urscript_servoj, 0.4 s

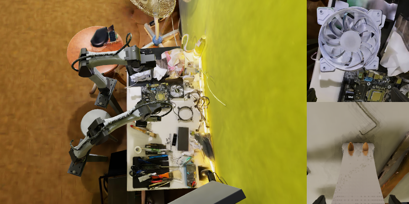R joints 46 135 118 -79 -5 33, 289 99 47, -14 -2 -99, 23 -97 -1, 70. L joints 23 83 81 -87 -16 -102, 203 357 194, -8 27 -96, 82 56 9, 85. Camera 437 -119 1255, -9 28 -96, 96 29 0
servoj([0.8047, 2.3557, 2.0571, -1.3867, -0.0792, 0.5699]) # right
rq_move(63) # right
servoj([0.3965, 1.4420, 1.4144, -1.5127, -0.2868, -1.7831]) # left
rq_move(23) # left

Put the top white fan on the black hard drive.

rq_move(174) # right
servoj([0.3884, 1.4532, 1.3986, -1.4982, -0.2650, -1.7918]) # left
rq_move(25) # left
